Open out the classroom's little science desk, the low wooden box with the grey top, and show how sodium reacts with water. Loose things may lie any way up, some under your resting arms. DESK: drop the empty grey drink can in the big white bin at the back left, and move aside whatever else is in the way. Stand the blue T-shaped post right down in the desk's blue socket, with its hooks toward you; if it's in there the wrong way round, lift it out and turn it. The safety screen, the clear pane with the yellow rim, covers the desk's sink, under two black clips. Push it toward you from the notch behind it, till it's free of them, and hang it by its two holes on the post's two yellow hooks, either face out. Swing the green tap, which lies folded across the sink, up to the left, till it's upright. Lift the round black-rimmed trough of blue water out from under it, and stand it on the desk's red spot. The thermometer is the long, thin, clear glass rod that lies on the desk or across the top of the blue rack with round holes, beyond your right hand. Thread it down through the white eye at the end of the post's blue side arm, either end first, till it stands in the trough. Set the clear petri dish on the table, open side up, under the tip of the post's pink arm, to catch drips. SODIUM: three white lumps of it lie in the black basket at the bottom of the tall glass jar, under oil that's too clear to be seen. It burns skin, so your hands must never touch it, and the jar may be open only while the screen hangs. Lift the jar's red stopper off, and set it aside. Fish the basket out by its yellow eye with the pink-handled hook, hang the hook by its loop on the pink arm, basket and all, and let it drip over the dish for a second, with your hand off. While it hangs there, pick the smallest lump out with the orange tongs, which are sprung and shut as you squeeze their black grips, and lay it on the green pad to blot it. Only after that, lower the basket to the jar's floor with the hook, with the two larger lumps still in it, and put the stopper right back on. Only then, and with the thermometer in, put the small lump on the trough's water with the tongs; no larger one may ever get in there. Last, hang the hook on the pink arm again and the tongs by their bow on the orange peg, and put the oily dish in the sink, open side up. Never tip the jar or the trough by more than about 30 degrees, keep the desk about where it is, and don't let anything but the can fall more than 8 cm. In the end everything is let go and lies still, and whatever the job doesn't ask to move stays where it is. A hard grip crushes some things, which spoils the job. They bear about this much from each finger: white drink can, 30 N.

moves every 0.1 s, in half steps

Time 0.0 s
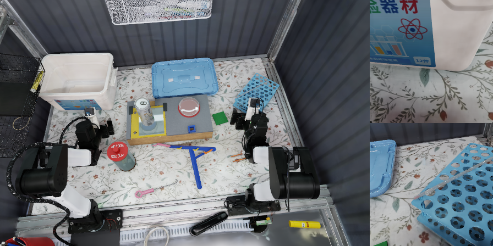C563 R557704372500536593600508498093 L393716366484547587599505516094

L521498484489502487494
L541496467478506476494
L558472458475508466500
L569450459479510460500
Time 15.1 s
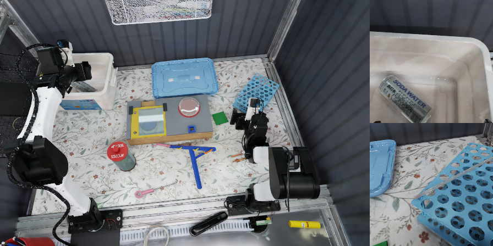C563 R557704372500536593600508498093 L386665400493559580600499509080

L541418415497506492500
L559424414501512488500
L575456420499514486500
L582504428491516483500
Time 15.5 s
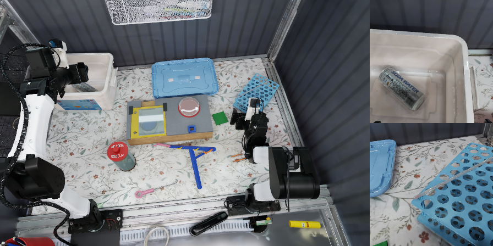C563 R557704372500536593600508498093 L392655387498559581600495506080

L587534437486518481500
L585536437484518481500
L582524434487516481500
L560504449493512487500
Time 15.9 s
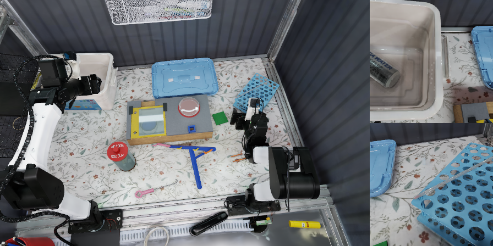C563 R557704372500536593600508498093 L403662379509565575599486500080

L562502449493514487500
L564508447493514485500
L577522436489516483500
L560514449491512487500
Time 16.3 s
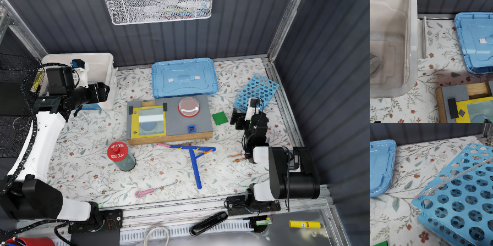C563 R557704372500536593600508498093 L412665371518567572598480495080

L560508451493512487465
L562510447491512485465
L573520436489516483482
L560510451493514487500
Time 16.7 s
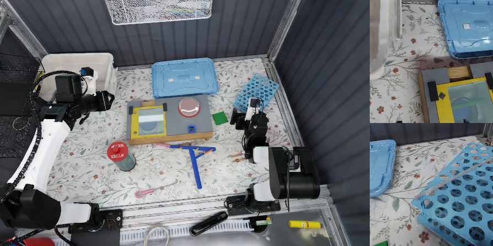C563 R557704372500536593600508498093 L421669364525569568596474490046

L558510451493512487500
L562512449491512485500
L575520438489514483500
L556508454493512485500
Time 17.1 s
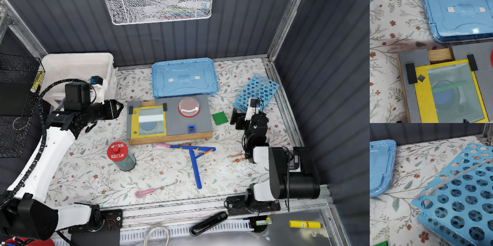C563 R557704372500536593600508498093 L430673357533571562594468486046

L556506456493512485500
L560508455495512484500
L573516444491514483500
L560508455495512486500
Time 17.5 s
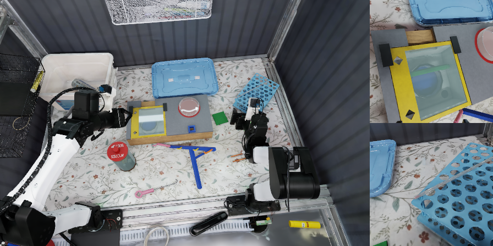C563 R557704372500536593600508498093 L438676349541571557591462483046

L557502460495512486500
L560506457495512484500
L573514446493514481500
L558506457495512486500
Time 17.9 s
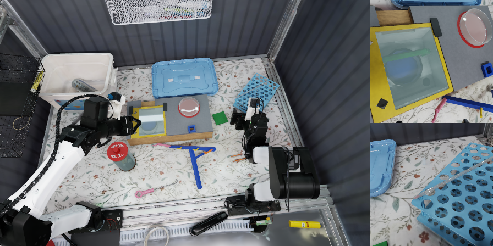C563 R557704372500536593600508498093 L447680343548571551587455480046

L557504460495510484500
L561504461495510484500
L570512448493514481500
L558504458495512486500
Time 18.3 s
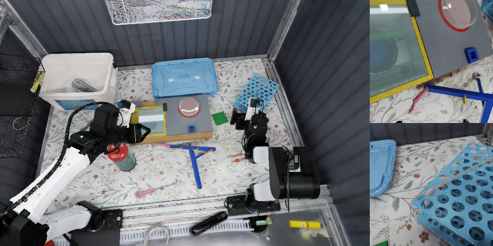C563 R557704372500536593600508498093 L456683336555570546583449477046

L555502460495510484500
L562502459497510482500
L570510448494514479500
L556504458495512484500
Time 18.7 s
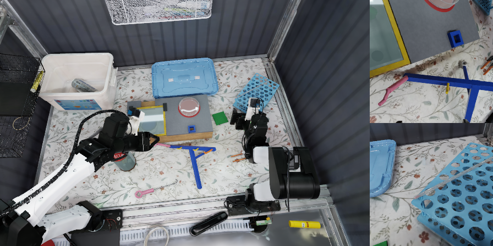C563 R557704372500536593600508498093 L465687329562568540578443475046

L555500462495510484500
L564502459495512482500
L573510446493514481500
L558506458495512484500
